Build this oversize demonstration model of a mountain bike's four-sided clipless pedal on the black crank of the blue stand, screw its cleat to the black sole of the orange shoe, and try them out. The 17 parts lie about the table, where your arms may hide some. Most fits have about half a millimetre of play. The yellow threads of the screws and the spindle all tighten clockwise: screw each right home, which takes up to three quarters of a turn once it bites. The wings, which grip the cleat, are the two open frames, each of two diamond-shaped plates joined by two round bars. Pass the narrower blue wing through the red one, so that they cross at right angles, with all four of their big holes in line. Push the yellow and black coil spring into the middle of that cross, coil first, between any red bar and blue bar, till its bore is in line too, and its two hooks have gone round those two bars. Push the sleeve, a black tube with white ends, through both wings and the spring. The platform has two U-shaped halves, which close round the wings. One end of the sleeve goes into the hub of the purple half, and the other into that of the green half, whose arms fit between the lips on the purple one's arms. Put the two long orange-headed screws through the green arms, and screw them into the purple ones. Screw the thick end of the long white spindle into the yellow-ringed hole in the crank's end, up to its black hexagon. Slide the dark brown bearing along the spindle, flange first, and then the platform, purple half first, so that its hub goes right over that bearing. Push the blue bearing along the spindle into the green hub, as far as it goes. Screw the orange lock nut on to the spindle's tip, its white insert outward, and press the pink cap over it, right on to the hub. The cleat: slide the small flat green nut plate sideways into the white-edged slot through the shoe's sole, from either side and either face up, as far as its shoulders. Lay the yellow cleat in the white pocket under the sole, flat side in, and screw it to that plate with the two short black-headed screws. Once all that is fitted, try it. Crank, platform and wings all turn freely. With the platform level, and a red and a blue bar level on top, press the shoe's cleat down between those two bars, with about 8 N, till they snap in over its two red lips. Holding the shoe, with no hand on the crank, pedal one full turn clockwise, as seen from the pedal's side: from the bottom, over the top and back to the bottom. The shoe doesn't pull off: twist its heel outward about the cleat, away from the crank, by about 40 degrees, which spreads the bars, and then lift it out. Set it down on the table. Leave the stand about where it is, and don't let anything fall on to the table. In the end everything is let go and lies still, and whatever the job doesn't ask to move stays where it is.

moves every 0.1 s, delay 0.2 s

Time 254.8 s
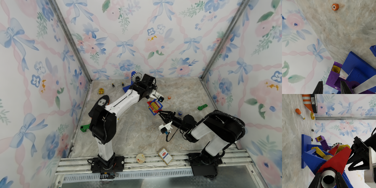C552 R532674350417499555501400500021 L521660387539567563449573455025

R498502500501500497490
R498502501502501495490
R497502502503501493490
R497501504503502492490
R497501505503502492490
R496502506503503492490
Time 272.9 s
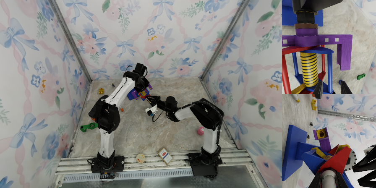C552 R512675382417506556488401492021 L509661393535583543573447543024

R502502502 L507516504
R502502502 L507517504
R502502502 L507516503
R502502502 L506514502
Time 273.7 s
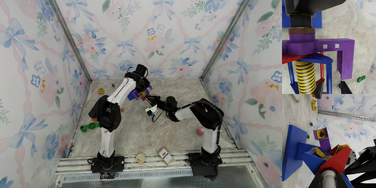C552 R512675382417506556488401492021 L511664396535583544573446543024

R502501502 L503510498
R502502502 L503507499
R502502502 L503504500
R502501502 L503502500
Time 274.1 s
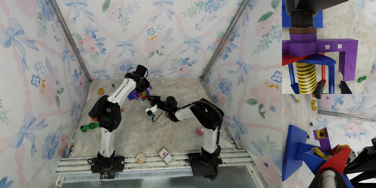C552 R512675382417506556488401492021 L511666395535583543573447543024

R502502502
R502502502
R502502502
R502502502
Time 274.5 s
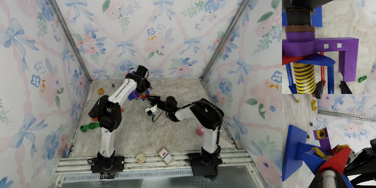C552 R512675382417506556488401492021 L512667395535583543573447543024

R502502502 L499500500500500501495
R502501502 L499500500500500501495
R502502502 L499500499500500501495
R502502502 L500500499500500500495
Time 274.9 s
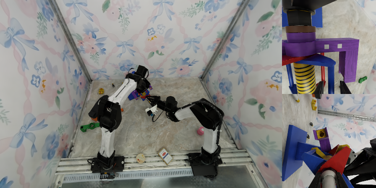C552 R512675382417506556488401492021 L512667395535583543573447543021

R502501502 L500500499500500500495
R502502502 L500500499499500500495
R502502502 L500499499500500500495
R502501502 L500499499500500500495
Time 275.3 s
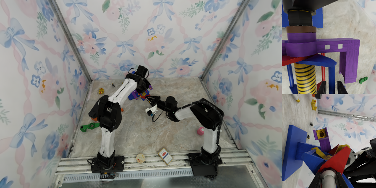C552 R512675382417506556488401492021 L511667395535583543573447543015

R502502502 L500499499500500500495
R502501502 L500499500500500500495
R502502502 L499499500500500500495
R502502502 L499499500500500500495
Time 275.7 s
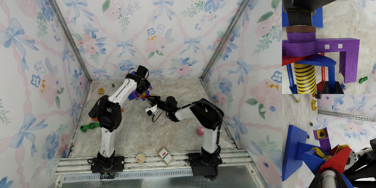C552 R512675382417506556488401492021 L512667395535583543573447543008

R502502502 L499499500500500500495
R502502502 L499499500500500500509
R502502502
R502501502
R502501502
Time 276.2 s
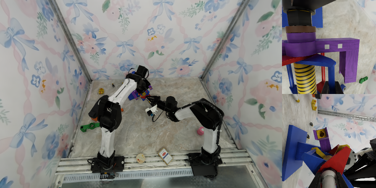C552 R512675382417506556488401492021 L512667395535583543574447542007

R502502502
R502502502
R502501502
R502501502
R502502502
R502502502
R502502502
R502502502
R502501502
R502501502
R502502502 L496498497
R502502502 L490496495500500498500
R502502502 L487496492
R502502502 L483495489
R502502503 L480496488500500498500
R503502503 L477496487
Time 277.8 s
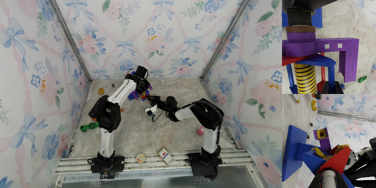C552 R512675382417506556488401492021 L511667395536582544573445542007

R504502503 L475499486
R505502504 L474502486499500501500
R506502504 L473506486
R506502504 L471509485498499502500
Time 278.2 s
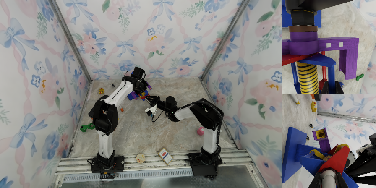C552 R511675381417506555488401492021 L509666394540579546570441540008

R506502504 L474510487497499504500
R506502504 L475514487496499504500
R506502504 L476517488496499505500
R505502504 L476518488496499505500
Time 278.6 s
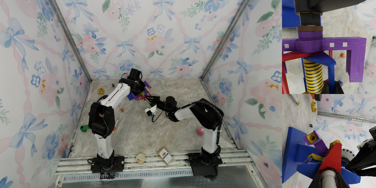C552 R511675381417506555488401492021 L506665392543576548568437538008

R505502504 L476521488496499506500
R505502504 L477523489495499506500
R505502504 L477525489495499506500
R505502504 L478526489494499506500
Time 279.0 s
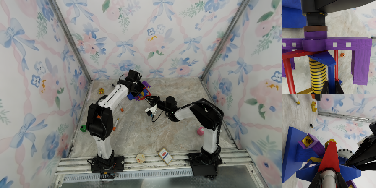C552 R511675381417506555488401492021 L504665391545575549567436537008

R504502503 L479525490494499507500
R504502503 L481525490494499508500
R504501503 L482524491494499508500
R503501502 L482524491494499508500
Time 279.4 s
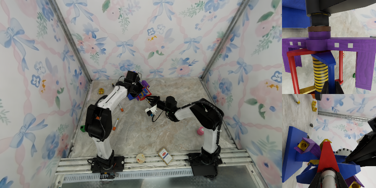C552 R511675382417506555487401492021 L503666390546574550566434536008

R503501502 L482523491494499508500
R503501502 L482523491494499508500
R503501502 L484522491494499507500
R503501502 L485521492494499507500
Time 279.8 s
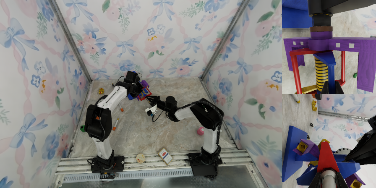C552 R512675382417506555487401492021 L502666390546574550566435536008

R503501502 L488519493494499506500
R503501502 L489518494494499506500
R503501502 L491517494494499505500
R503501502 L493515495495499505500
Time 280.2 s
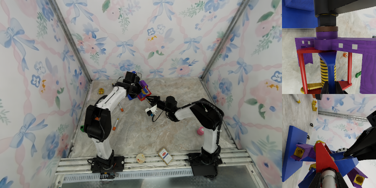C552 R512675382417506555487401492021 L501668389544575549568436536008

R503501502 L496512497496499504500
R503501502 L498509498497499502500
R503501502 L500506499
R503501502 L502503500
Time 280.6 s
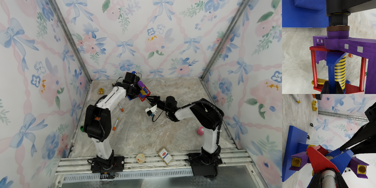C552 R512675382417506555487401492021 L498670388541578547570440539008

R503501502 L503501501
R502501502 L503499501
R502501502 L504497501
R502501501 L505494502501500497500
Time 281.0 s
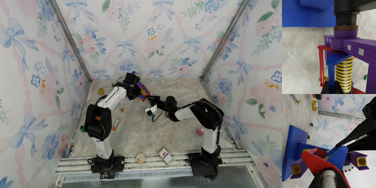C552 R512675382417506556487401492021 L497673388539580545572443540008

R502501501 L505493502502500497500
R502501502 L505493502502500497500
R502501501 L505492502502500497500
R502501501 L505493502502500497500
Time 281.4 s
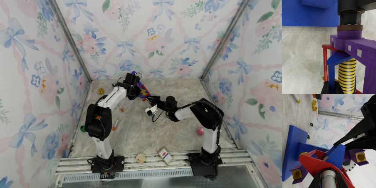C552 R512675382417506556487401492021 L497674387538581545572444541008

R502501501 L505493502502501497500
R502501501 L505493502502501497500
R502501501 L507488503502501497500
R502501501 L509484503
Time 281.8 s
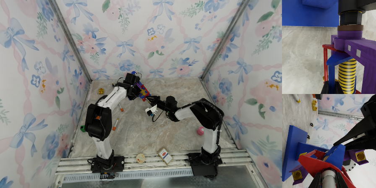C552 R512675382417506556487401492021 L497674387538581545571444542008

R502501501 L512480504
R502501501 L514475506503501498500
R502501501 L515474508503501498500
R502501501 L518471509504501497500
R502501501 L522470511505501496500
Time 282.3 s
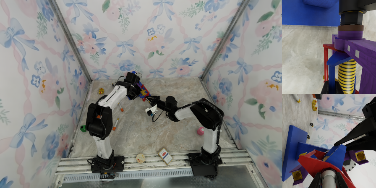C552 R512675382417506556487401492021 L497673387536583542572446544008

L525468512507501494500
L529467514507501493500
L532467515508501492500
R498501498 L530467514509502491500
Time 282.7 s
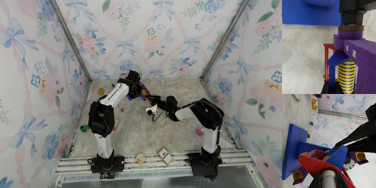C552 R513675383418506556487401492021 L498673388533586540574451546008

R496501497 L532467514510502490500
R495501495 L533468515510502490500
R495501495 L535468516510502490500
R494501495 L537468517510503489500
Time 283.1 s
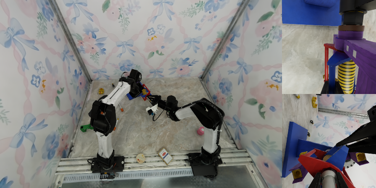C552 R514675384418506557487401492021 L499672389530587539574453547008

R492501493 L538469517511503488500
R491501492 L539470517511503488500
R490502491500497500490 L539471516511503488500
R489502490500496500490 L538471515511504488500
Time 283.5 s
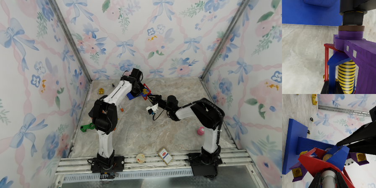C552 R515675385420506559487401492021 L501672390529588538575454548008

R488502489500496500490 L537471514511504488500
R488502489500495500490 L536471514511504488500
R488502489500495500490 L536471514511504488500
R487502488500495500490 L536471513511504487500
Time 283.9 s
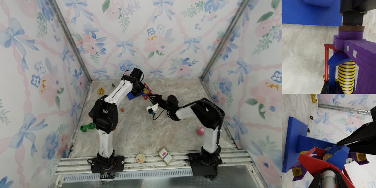C552 R516675386421506560487401492021 L501672391528588539574454549008

R486502487500495500490 L534472512511505487500
R485503487500495500490 L531473511510505488509
R485503486499494499490 L530473510510505488500
R484503486499494499490 L530473510510505488500
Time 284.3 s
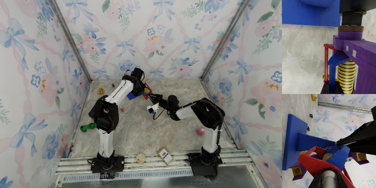C552 R517675387421505562487401492021 L503672392528587540574454549008

R484503486499494499490 L529474510510506489500
R484503486499494499490 L529474510510506489500
R484503486499494499490 L529474510510507489500
R484503486499494499490 L529474510510507489500
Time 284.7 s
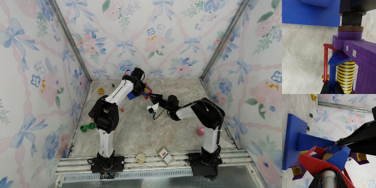C552 R517675387422505562487401492021 L503671392528587540573453550009

R484503486499494499490 L529474510510507489500
R484503486499493499490 L527476509510506490500
R483503485499493499490 L527477509510506490500
R483503485499493499490 L526477509510506490500
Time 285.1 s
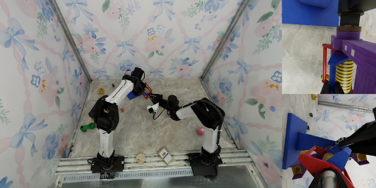C552 R517675387422505562487401492021 L503671392529587540573453550009

R483503485499493499490 L526477508509507490500
R483503485499493499490 L526477508509507490500
R483503485499493499490 L526477508509507490500
R483503485499493499490 L526477508509507490500
R482503485499493499490 L526477508509507490500
R483503485499493499490 L526477508509507490500
R483503485499493499490 L526478508509507490500
R483503485499493499490 L525477508509507490500
R482503485499493499490 L525478508509507490500
R482503484499493499490 L525478508509507490500
R482503484499493499490 L500500500500500500500
R482503484499493499490
R482503484499493499490
R483503485499493499490
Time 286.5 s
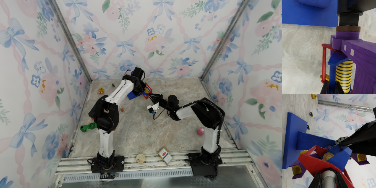C552 R517675387422505563487401492021 L503671393529587541572452550009

R483504485499494499490 L500499500
R483504486499496499490 L497500499
R484505488499498499490 L496500498
R486505489499500499490 L495501497
R486505489 L494501496
R486505489 L493502495
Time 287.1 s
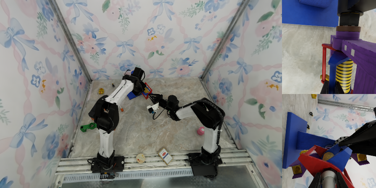C552 R517675387423505564487401492021 L503671393529587541572452551009

R486505489499496499490 L492502494
R486505489499496499490 L491502493
R486505489499496499490 L490502492
R486505489499496500490 L488502491
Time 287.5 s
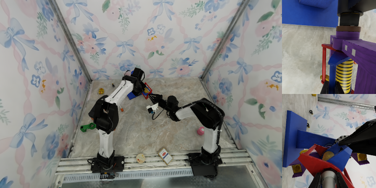C552 R517675387424505565487401492021 L503671393529586542572451550009

R486505489499496500490 L489502491
R486504489499496500490 L489502491
R487504489499496500490 L490502492
R487504489499496500490 L490502492
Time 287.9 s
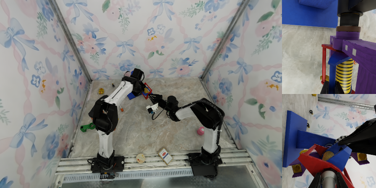C552 R517675387425505565486401492021 L503671392530585543571450550009

R487505489499496500490 L490502492
R487504489499496500490 L490502492
R487504489499495500490 L491502492
R487504489499495500490 L492501493
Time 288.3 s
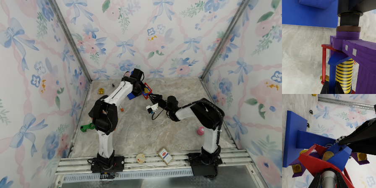C552 R517675387425505566486401492021 L503671392530585543571450550009

R490504491499496500490 L494500494
R491504492499496500490 L495500496
R493503493499496500490 L497499497
R495503495499496500490 L498499499
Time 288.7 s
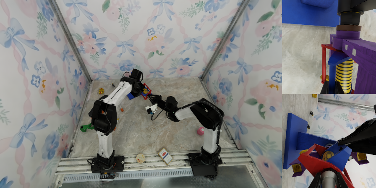C552 R515675386424505565486401492021 L501672391530586542571451549009

R496503496499497500490
R496503496499497500490
R497503496
R497502497
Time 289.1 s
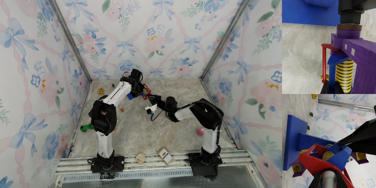C552 R515675385424505565486401492021 L501672390530586541572451550009

R497503497
R498503497
R498502497
R498502497
R498502498
R498502498
R498502498
R499503498
R499502498
R499502498
R499502498
R499502498
R499502499
R499502499
R499502499
R499502499
R499502499 L501500501500500500514
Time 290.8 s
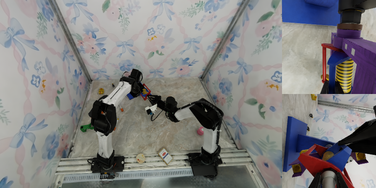C552 R514675385423505564487401492021 L500672390530586541572452550009

R499502499 L501500501500500500509
L500499503
L496498508503497501500
L494498510504497501500
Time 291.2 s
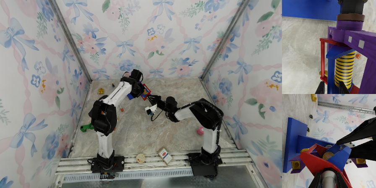C552 R514675385423505563487401492021 L502672388532587537573452550019

L494498509504497501500
L496498508503498501500
L495494504502498501500
L494491500
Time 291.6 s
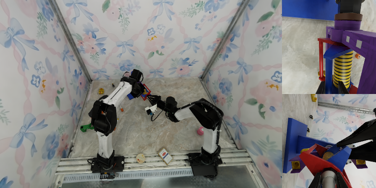C552 R514675384422505563487401492021 L502672388532587538573452549018

L493487497
L492485494
L491483497504498499489
L490481502509498498489
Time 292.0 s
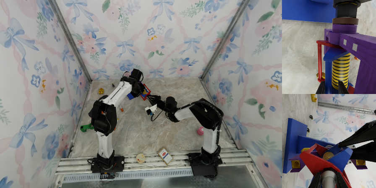C552 R514675384422505563487401492021 L502671389531587539573452549018

L489483506512497497495
R503501502 L490482511514497497500
R503501502 L489478514516496496500
R503501502 L489475517518496496500
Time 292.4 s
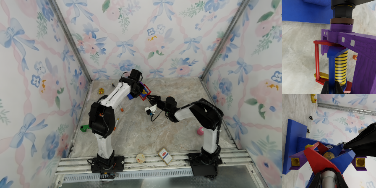C552 R513675384422505562487401492021 L501669388532584543572449547008

R503501502 L494472519517496497500
R503501502 L500468520514497497500
R503501502 L505465523513496498500
R503501502 L509462525513496498500
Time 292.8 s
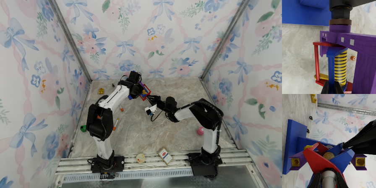C552 R513675384422505562487401492021 L500669388533581548571445544007

R503501502 L513461527513496497500
R503501502 L517462529513497495500
R502501501 L521463530513497494500
L524464531513497493500
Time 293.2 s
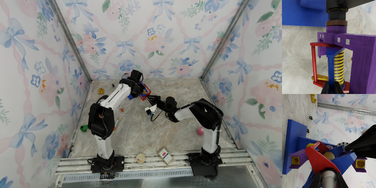C552 R513675384422505562487401492021 L501668389530583547573448545007

L524465531514496492500
R498501498 L525466531514496491500
R497501497 L528468532514496490500
R497501497 L532470534514497489500
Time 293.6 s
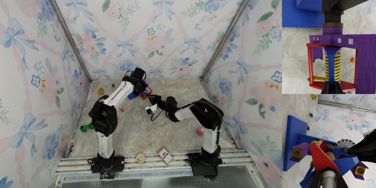C552 R515675385424505564487401492021 L504667391527584547575451545007

R496501496 L534473536515497488500
R495501496 L536476536515497488500
R494501495 L536481536514497488500
R494501495 L536486537513498488500
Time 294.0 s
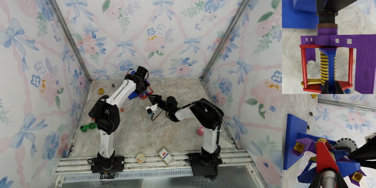C552 R516675386424505565487401492021 L507665393525584547575452545008

R494501495 L534490535512498488500
R494501495 L532493534512498489500
R494501495 L527493531511497489500
R494501495 L524494530511497490500
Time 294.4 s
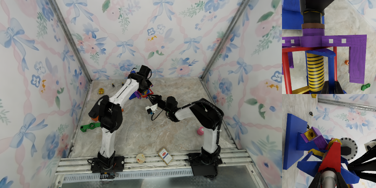C552 R516675386424505565487401492021 L512665396527583549575450544008

R495501495 L522495528510497491500
R495501496 L520496528510497491500
R496501496 L520496527510497492500
R496500497 L519496527510498492500
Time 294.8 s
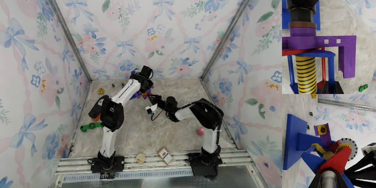C552 R515675386424505565487401492021 L515666398528582550573448544008

R497500497 L519497527510498492500
R497500497 L518495526510498492500
R497500498 L517493525510497492500
R498500498 L515492524510497492500
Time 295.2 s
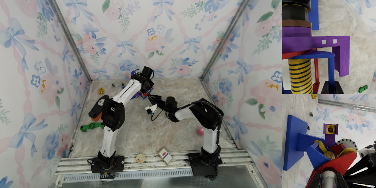C552 R515675385424505565487401492021 L517668399529582550573448543008

R498500498 L515492524510497492500
R498500498 L515492524510497493500
R498500498 L515492524510497493500
R498500498 L515491524510498493500
